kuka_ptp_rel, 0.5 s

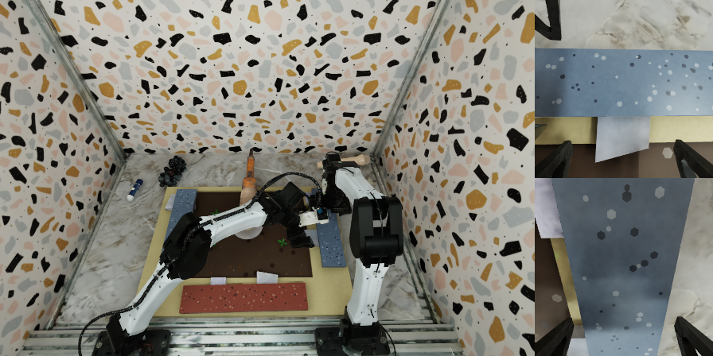R joints 2 115 89 -62 0 3, 389 -288 74, 4 0 -100, -1 -100 0, 90. L joints -52 142 120 -34 25 30, 314 -218 72, -3 -67 -75, -100 1 3, 90. Camera -125 -61 897, 64 -2 -77, -2 -100 1

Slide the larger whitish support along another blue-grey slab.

R: PTP_REL {A1 -0.01, A2 0.42, A3 -1.40, A4 1.74, A5 0.00, A6 -0.01}
R: GRIP(91.9)
L: PTP_REL {A1 -0.18, A2 1.27, A3 0.00, A4 1.29, A5 -0.11, A6 -0.17}
L: GRIP(90.3)
